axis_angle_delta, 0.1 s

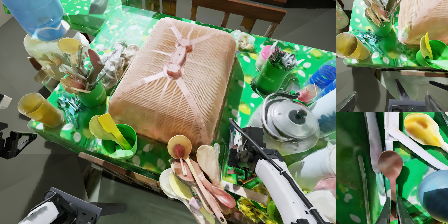R 395 -225 21, 18 0 -98, 8 -100 1, 8. L 178 423 314, 56 -1 -83, 0 -100 1, 92. Camera 153 -18 768, 43 16 -89, 34 -94 0

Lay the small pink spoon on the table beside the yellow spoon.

right position: 0.5 -0.3 0.1; rotation: 0.50 -0.28 -0.82 1.8; gripper: 0.4
left gripper: 9.2
